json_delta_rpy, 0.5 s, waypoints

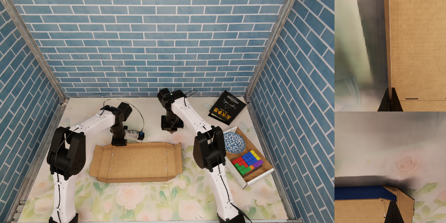R 420 -93 92, 4 1 -100, -2 -100 -1, 0. L 384 152 34, 0 1 -100, -100 -2 0, 3. Camera -119 -62 895, 64 -1 -77, -1 -100 0

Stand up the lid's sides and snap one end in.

{"right": {"position": {"x": -13.3, "y": 2.5, "z": -3.5}, "rotation": {"roll": -0.6, "pitch": 3.2, "yaw": 1.5}}, "left": {"position": {"x": -8.1, "y": 5.2, "z": -27.0}, "rotation": {"roll": 1.5, "pitch": 4.0, "yaw": 0.1}, "grip": 0.00}}
